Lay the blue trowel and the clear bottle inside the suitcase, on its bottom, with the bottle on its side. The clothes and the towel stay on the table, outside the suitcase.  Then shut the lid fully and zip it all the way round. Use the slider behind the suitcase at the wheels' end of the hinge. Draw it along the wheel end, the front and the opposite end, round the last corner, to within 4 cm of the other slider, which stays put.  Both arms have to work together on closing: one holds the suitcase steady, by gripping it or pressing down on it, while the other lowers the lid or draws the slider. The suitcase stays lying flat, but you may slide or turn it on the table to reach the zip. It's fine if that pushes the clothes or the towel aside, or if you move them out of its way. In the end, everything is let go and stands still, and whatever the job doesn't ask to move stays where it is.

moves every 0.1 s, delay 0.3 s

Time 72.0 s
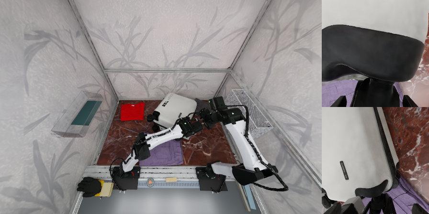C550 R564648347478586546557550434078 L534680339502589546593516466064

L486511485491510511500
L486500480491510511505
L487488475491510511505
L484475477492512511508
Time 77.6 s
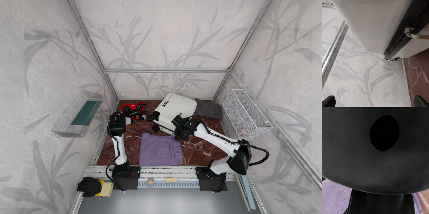C550 R530683335489596525588522457044 L466687406591499541504600493084

R510500498498500496490 L510528473503513504500
R510500498498500496490 L510528473503513504500
R510500498498500496490 L510526474503513504500
R510499499498500496490 L509524475502512504500
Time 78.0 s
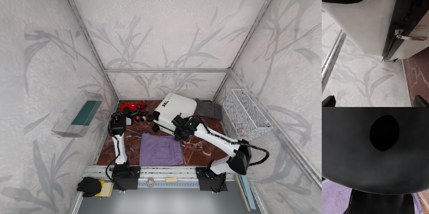C550 R530683335489596525588522457044 L467689405592498539503600496084

R509500499499500496490 L508522475501512503500
R508500499499500497490 L508520475501512503500
R507500499 L508521476500512503500
R507500499 L508522476498512503500
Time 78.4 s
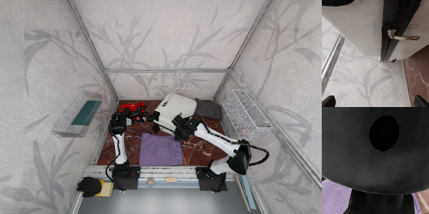C550 R531683335489596525588521457044 L467691404592498538503600499084

R506500499 L508522476498512503500
R506500499 L508522476498511503500
R506500499 L508522477498511503500
R506500499 L508522477498511503500
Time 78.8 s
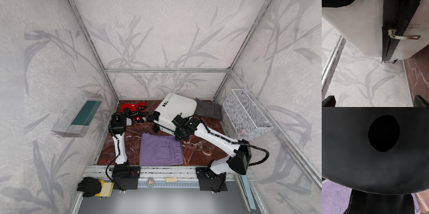C550 R531683335490596524588520457044 L467691404593498538502600501084

R506500499 L508521477498511503500
R506500499 L508521477498511503500
R505500499 L508522476498511503500
R504500500 L508522476498512503500
R504500500 L508522476498512503500
R504500500 L508521477498511503500
R503500500 L508521477498511503500
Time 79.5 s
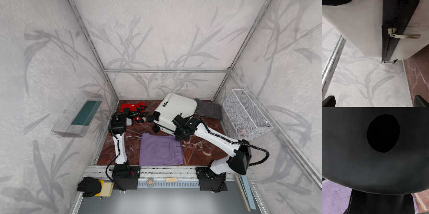C550 R532683334490597524589519458044 L467691404593498537502600500084

R503500500 L508521477498511503500
R503500500 L508521477498511503500
R503500500 L508521477498511503500
R503500500 L508521477498511503500
R503500500 L508521477498511503500
R503500500 L508521477498512503500
R503500500 L507519479499511503500
R503500500 L506514483500509502500
R502500501 L506512485500508502500
R502500501 L505511486500508502500
L505510487501508502500
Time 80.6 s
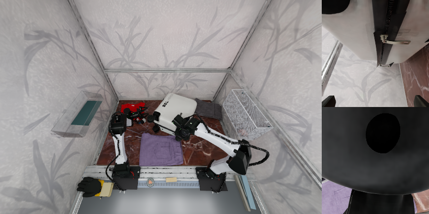C550 R532683334491597524589519458044 L467693402594499535501600499084

R502500500 L505510487501507502500
L505509487501507501500
L505509487500507501500
R501500500 L513511484500507501500
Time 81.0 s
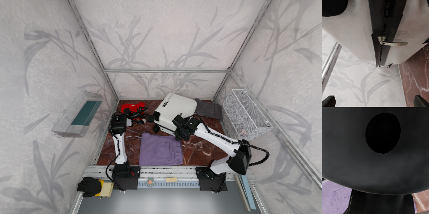C550 R532683334491597524589518458044 L468694401594500534501600498084

R500500500 L520512480500506501500
L530513477500506501500
L534511477501504502500
L534505481503503502500
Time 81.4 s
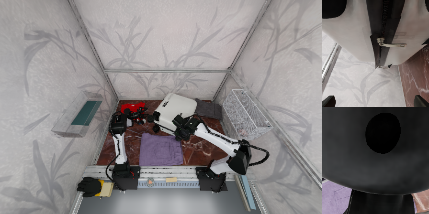C550 R532683334491597524589518458044 L469694400594500533501600498084

L531500485504502502500
L526494492507501502500
L521491496508501502500
L515490497508502501500
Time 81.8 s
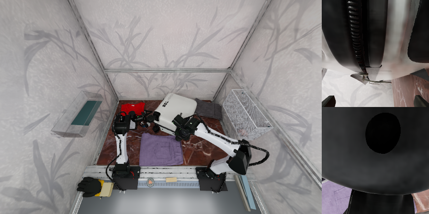C550 R532683334491597524589518458044 L479699394595502531501600492084

L511490497507503501500
L507491497507503501483
L506492496506504501483
L505491495506505501474
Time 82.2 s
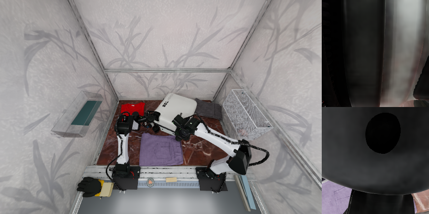C550 R532683334491597523589518458044 L486700394594502533501600493084

L505492494506505502483
L504491494506506502490
L504491494506506502500
L500490496506506502500
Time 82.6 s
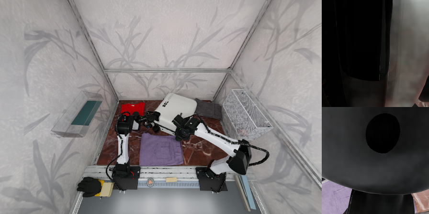C550 R532683334491597523589518458044 L486700395594502535501600493055

L496489498506506502500
L492488500507506502494
L491489499507506502494
L490490498506506502500
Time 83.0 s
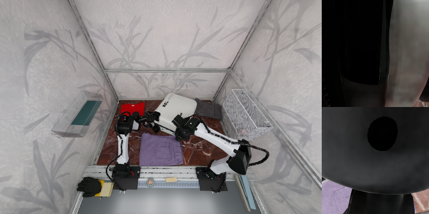C550 R532683334492597524589518458044 L486700395594502535501600493050

L491491496506506502495
L492491496506507502495
L493491495506507502500
L494489495507507502490
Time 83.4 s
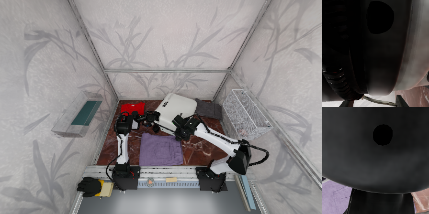C550 R532683334492597524589518458044 L484699397593501536501600493044

L495490494506507502490
L497490492508507504481
L499489491509507507486
L499488491509507507486
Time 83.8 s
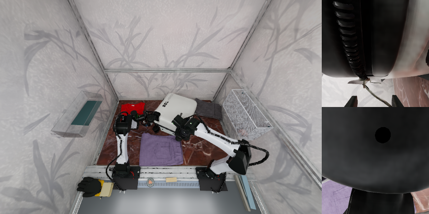C550 R532683334492597524589518458044 L481698398593501536501600493033

L499487491508507505492
L499491491507507504487
L500494491505507503491
L501501490503507502500
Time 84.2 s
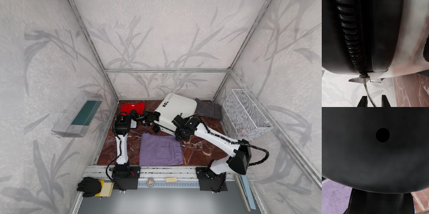C550 R532683334492597524589518458044 L481698398593504536497600495012

L501502490502506502500
L501501490502507502500
L501502490502507502498
L501501490502506502498
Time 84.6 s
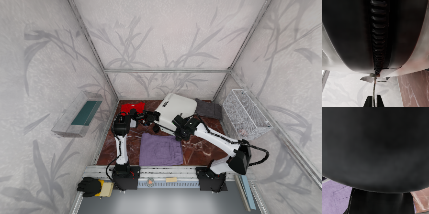C550 R532683334492597524589518458044 L481695398593504535496600499003

L501502490502506502498
L501502490502506502498
L501502490502506502498
L501501490502506502498
L501502490502507502498
R501504503500506501490 L495500486502504502498
R502507506500512501490 L489499483502501501498
R504510508500517500490 L485500472
R505514511500523500490 L482500464
R505514511500522500490 L480500458501504501498
R506514511499521500490 L479500455501505501498
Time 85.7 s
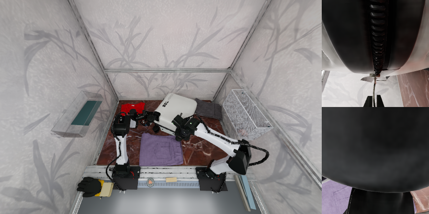C550 R532683334492597524588518457044 L480695397593504538496600499003

R506514510499517500490 L482500453501505501498
R506514510499515500490 L486500452501505501498
R505514510499511499490 L495500452501505501498
R503514509498508498490 L502501452501505501498
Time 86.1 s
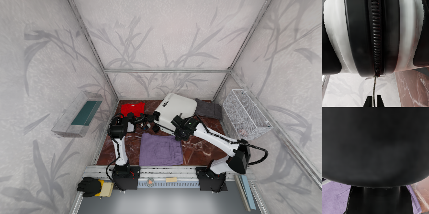C550 R531683335493596525586519452044 L475695388590505542495600498003

R502514508498504498490 L509501453501505501498
R500514507499501498490 L515501454501506501498
R498513506499497499490 L523501456501506501498
R496513505499493499490 L529501458500506502498
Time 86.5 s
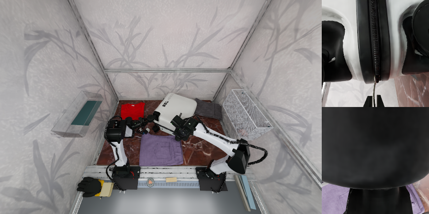C550 R531683335493597525584519450044 L474695378588507547494600498003

R495513504499491499490 L535501460500506502498
R494513503500488499490 L541501462500507503498
R494513503500488499490 L546501462499508503498
R494513503500488499490 L550501461498508503498
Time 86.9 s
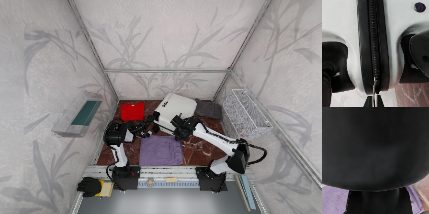C550 R531683335493597525585519450044 L477694372583508555492600497003

R493513503500489499490 L552502460498508503498
R491512502500488500490 L553502459497507503498
R491512502500488500490 L554502458496506502498
R490512502500488500490 L553503458496505502498
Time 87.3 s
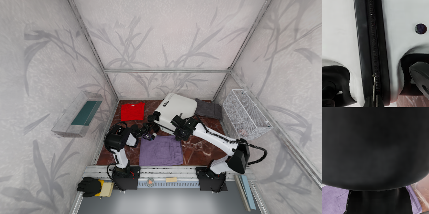C550 R532683335494597524584518449044 L484694367577511563489599496003

R489512502500488501490 L553503459496504501498
R488512502500487501490 L553503460496502501498
R488512502500487501490 L553503460497500500498
R488511502500487501490 L553504462498499500498
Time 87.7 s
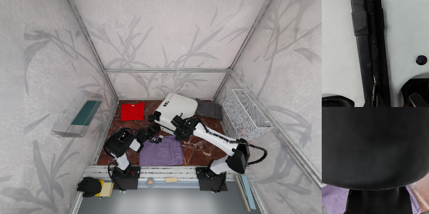C550 R533684335495597524584517449044 L494694362567514573487599493003

R488512502500487501490 L553504463499499499498
R487511502500487502490 L553504464500499498498
R487511502500488502490 L554504464500500498498
R487511502500487502490 L555505465500501498498
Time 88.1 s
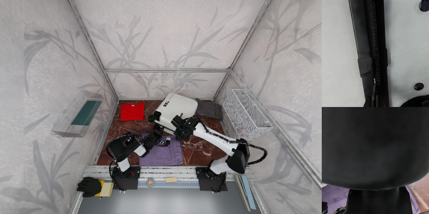C550 R533684335496597524584516449044 L503694355553514583488599491003

R487511502500487502490 L556505465501502498498
R487511502500487502490 L558505465501504499498
R487511502500487502490 L560505465501506499498
R487511502500488502490 L562505465501508500498
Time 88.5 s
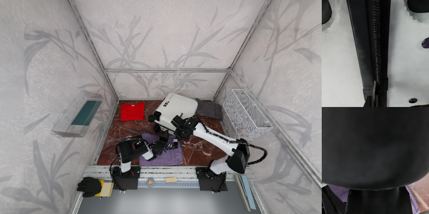C550 R533684335496597524584516449044 L512694350537511592493599491003

R487511502500487502490 L564505465500508500498
R487511502500487502490 L567505465500509501498
R486511500500488502490 L569505468500509502498
R486511498500488502490 L571505472499510502498
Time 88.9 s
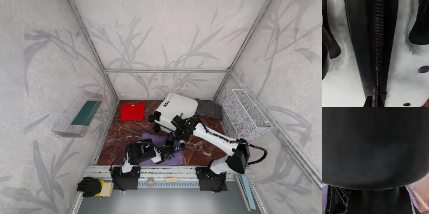C550 R533684335496597524584516449044 L520694346522506597498600494003

R486511496500488502490 L572505480499509503498
R487511493500489501490 L572506488498508503498
R488511492500490502490 L570506499497508503498
R488511490499491502490 L566505510496507503498
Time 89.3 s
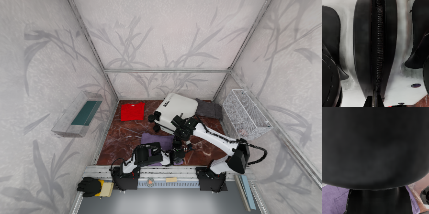C550 R533684335496597524584516449044 L530694341507503600500600497003

R488509488497491504490 L560505520496508503498
R488508487495491505490 L553505528495507503498
R488506487492490507490 L546506536495509503498
R489504489491489507490 L541506544495510503498
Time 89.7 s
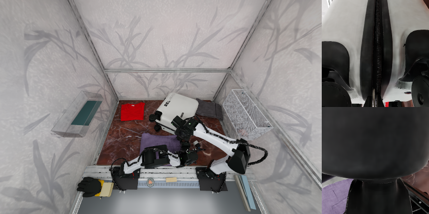C550 R535684336500596529584515448044 L543694339495501600501600499003

R490503491490488507490 L536506550495510502498
R491501492489487507490 L535507554495511502498
R492500493488486506490 L533508556495512502498
R494501494487486505490 L531510556496513502498
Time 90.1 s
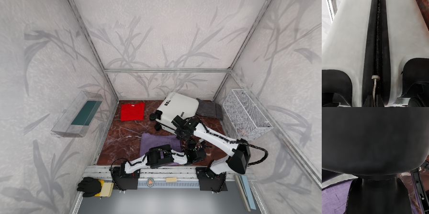C550 R536684338499595530583517447044 L552693343491501600501600499003

R495504491488486503490 L530513553496513503498
R496508488489486502490 L529515549496513503498
R494507485491487502490 L524515542497512503498
R493508485491487502490 L522515539497513503498
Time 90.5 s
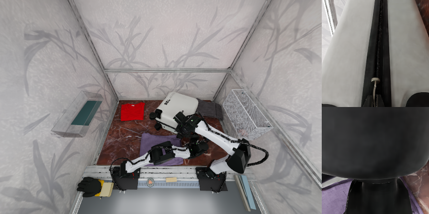C550 R535681341494596528583521448044 L559692354491502600503600498003

R493508485491488501490 L520515537497513503498
R493507485491488501490 L519515537497513502498
R493507485491488501490 L518515535497513502498
R493508485492488501490 L517515534497513502498
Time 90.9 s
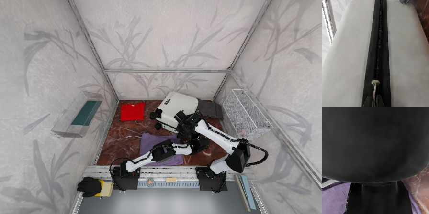C550 R536681341493596527583520448044 L564692361493502600503600498003

R493508485492488502490 L515515530497512502498
R493508485492488502490 L514515530497512502498
R493508485492488502490 L514515530497512502498
R493508485492488502490 L515515531498512502498
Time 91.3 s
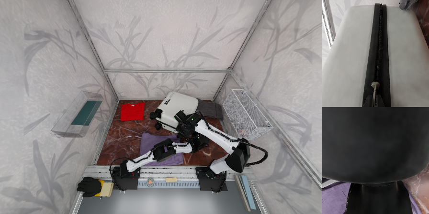C550 R536681342493596526583520448044 L566692364495503600503600497003

R493508485492488502490 L514515530498512502498
R493507485492488501490 L513514528498512502498
R493507486493489501490 L511514526498512502498
R493507486493489501490 L511514525498512502499
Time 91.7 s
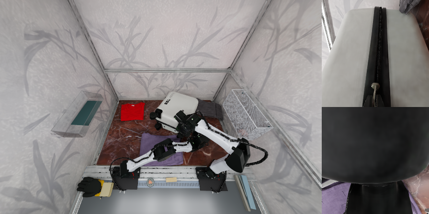C550 R536681342493596526583520448044 L568692366495503600503600497003

R494506487493490501490 L510514524498511502499
R494506487494490501490 L510514524498511501499
R494506487494490501490 L509513524498511501499
R494506488494490501490 L509514523498510501499
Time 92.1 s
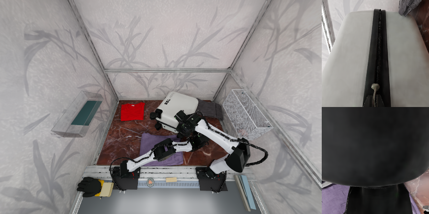C550 R536682341493597525583520449044 L568692367497503600502600497003

R494506488494490501490 L509513523498510501499
R494506488494490501490 L509513523498510501499
R493506488494490501490 L509513523498510501499
R493506488494491501490 L509513523498510501499
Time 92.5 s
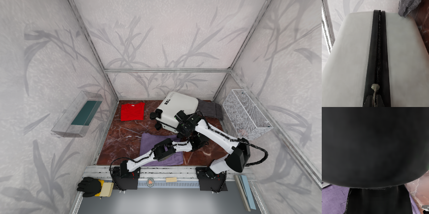C550 R536682341492597525584520449044 L568692367497503600502600497003

R494505488495491501490 L509513523498510501499
R493505489495491501490 L508513523498510501499
R493504489495491501490 L508512523498510501499
R493504489496491501490 L508512523498510501499
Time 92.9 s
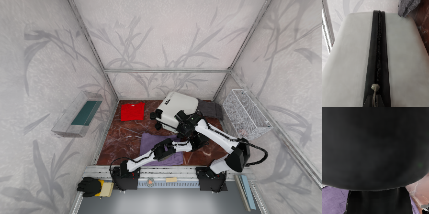C550 R536682341493597524584519449044 L569693367498503600502600497003

R493504490496491501490 L508512523498510501499
R496501496498496501490 L504506512499505500514
R499499502501501501490 L500500500500500500510
R498499501501500501514 L499500498500499500517
R498499501501500501508 L500500494500499501509
R497499500500499501526 L502500490500500502508
R495497505503499502517 L503500486
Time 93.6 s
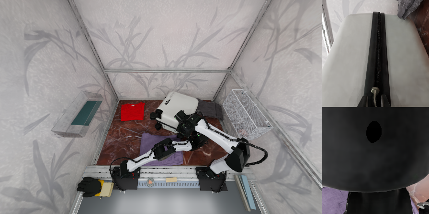C550 R536682341493597523584518449044 L568693368498503600503600497015

R494483504504499502515 L504500478
R495469502505499502505 L504499473
R498455506506499504508 L503494477
R502450509506499506506 L503486484
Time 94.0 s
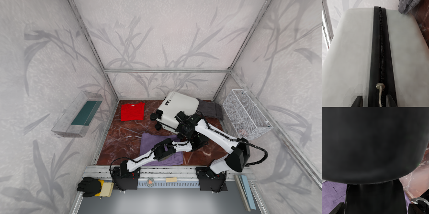C550 R538683338495598518584514448070 L568694366496503600502600497024

R507452509505498506500 L502481490501501497500
R516459517506499508500 L501479495501501497500
R521465524507498509500 L500479498501501497500
R524469529507497511500 L501477499501501497500
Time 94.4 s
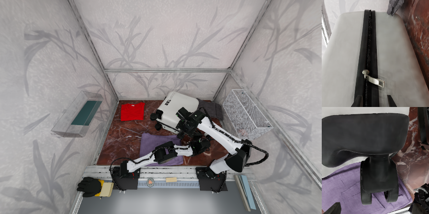C550 R539672338492598519583517446078 L569698359497504600499600496024

R514473525508495510500 L502477499501501497500
R514474525511495511500 L503471494499502494511
R518475525513496511500 L503465489498502491511
R526472529515498512500 L504460486496503489506
